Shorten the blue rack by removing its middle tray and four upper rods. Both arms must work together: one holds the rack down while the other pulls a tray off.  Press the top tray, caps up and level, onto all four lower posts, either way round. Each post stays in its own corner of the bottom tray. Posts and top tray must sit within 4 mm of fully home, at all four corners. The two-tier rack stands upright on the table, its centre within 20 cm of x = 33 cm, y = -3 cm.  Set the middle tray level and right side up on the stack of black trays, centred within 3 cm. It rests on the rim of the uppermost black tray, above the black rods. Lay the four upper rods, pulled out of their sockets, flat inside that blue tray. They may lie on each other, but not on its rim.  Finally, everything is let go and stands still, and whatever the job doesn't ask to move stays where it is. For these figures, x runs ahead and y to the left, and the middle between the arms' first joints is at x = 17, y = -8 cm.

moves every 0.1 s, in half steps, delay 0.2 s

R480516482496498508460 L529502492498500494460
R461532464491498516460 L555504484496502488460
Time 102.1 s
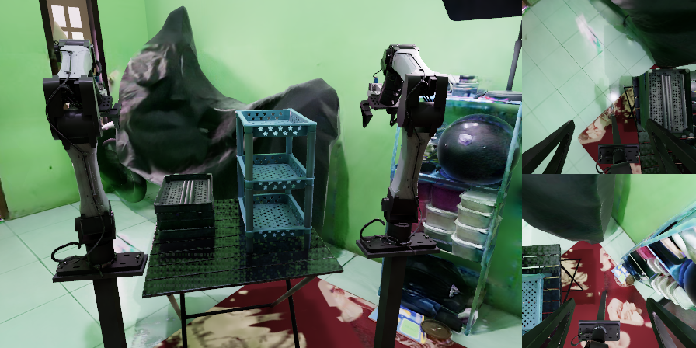C518 R599553545492588547598499518095 L381550513495585552599499512095

R445542448489496522472 L579504477495502482472
R447522459495498521493 L562502474493498483492
R446518460496498522500 L562502470494496480500
R442526458494498526500 L568506468492494478500
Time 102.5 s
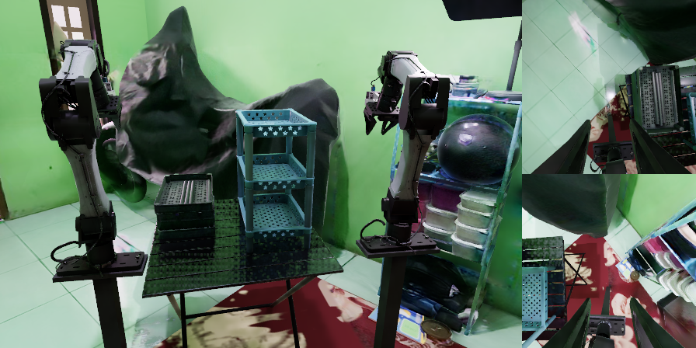C518 R595560538487590541598506519049 L391550512501586551600494507049

R433538449489498530500 L581506466491496477500
R444524461493500525500 L569504470494496480500
R442522462494500526500 L563504471491494480500
R440526462492500527500 L567508471490494478500
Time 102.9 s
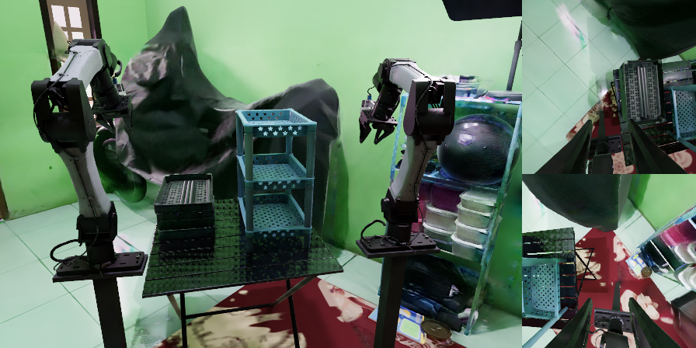C518 R587566530478591535597516519049 L402551509509587549599486506048

R432536450489498530500 L581508469489494476500
R444522461494498526500 L563506471491494480500
R445520463494500526500 L560504471492492478500
R441524460492500527500 L563504471492492478500
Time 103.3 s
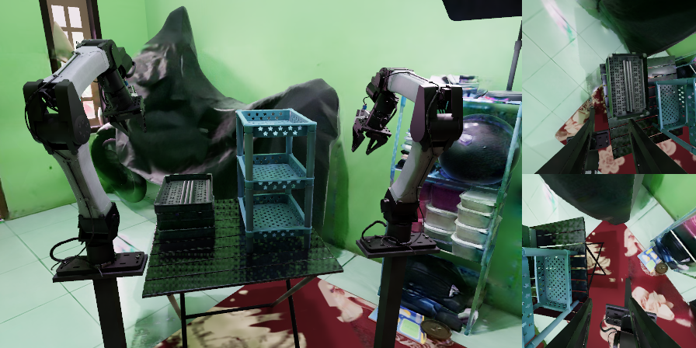C518 R579573523468590528594527519049 L414552506518587545597478504048

R433534452489498530500 L579504470491494477500
R445524463491500526500 L562500481494494480500
R443520464492502527500 L560500485494492480500
R439522464492502530500 L565500485495492479500
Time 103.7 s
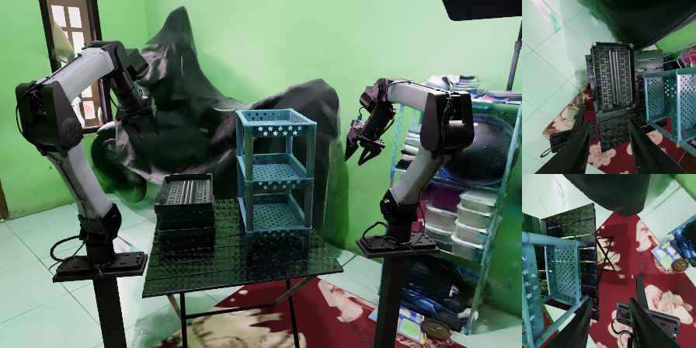C518 R572579516459588523591537519049 L424553501526588541595470504048

R431532453488500532500 L580500482494494477500
R445520465489502527500 L561498487496492481500
R441518470491502526500 L561496490497490478500
R435522472492502527500 L569498487496492476500
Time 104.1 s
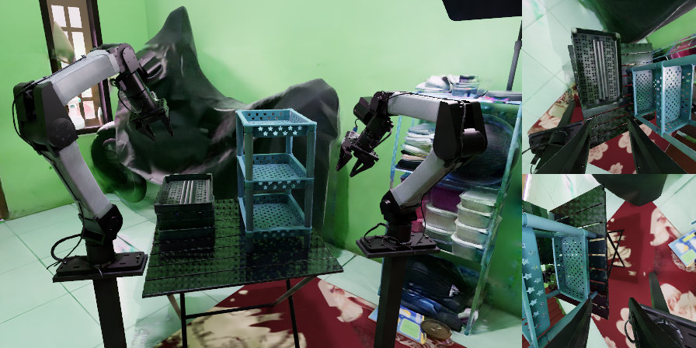C518 R564586508450585517586547517049 L436554497534587537592462505048

R428534462490500528500 L584498481495494475500
R445518477493504525500 L563494489496494481500
R442514494495506521500 L563494493497492478500
R435516504498506518500 L569496494495492479500
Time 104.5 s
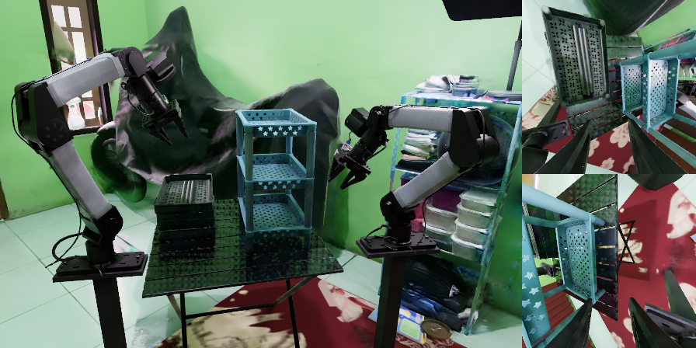C518 R556593501443581511582555516049 L447554493542584534589454505048

R426532498499502516500 L586502487494494477500
R446522506501506512500 L564498495496494481500
R444518517505510511500 L563504503498492482500
R437520524507510510500 L569508506498490482500
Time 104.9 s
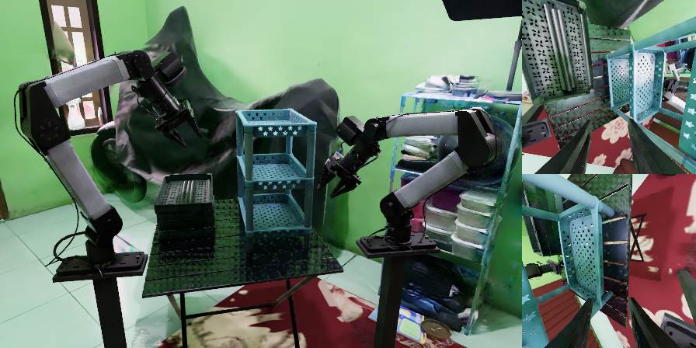C518 R548599499439579507579559514049 L458555490550581531584446506048

R429530520506506508500 L582512502498494482500
R447516522506506508500 L587524510497494485500
R466500521508508509500 L578526522498492487500
R481482518511506512500 L570526524501492487500
